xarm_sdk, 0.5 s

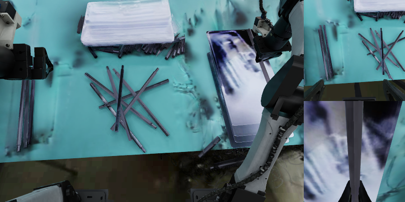R 446 -378 113, 5 -2 -100, 12 -99 2, 12. L 280 272 303, 45 -3 -89, 1 -100 3, 93. Camera 3 -1 709, 43 -1 -90, 0 -100 1
right.set_servo_cartesian([446.3, -378.3, 112.8, 178.8, -2.5, 7.1])
right.set_gripper_position(108)
left.set_servo_cartesian([279.6, 271.7, 303.5, 177.8, -27.0, 1.4])
left.set_gripper_position(850)

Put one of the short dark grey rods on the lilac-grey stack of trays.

right.set_servo_cartesian([446.6, -381.4, 80.8, 179.5, -0.2, 6.0])
right.set_gripper_position(0)
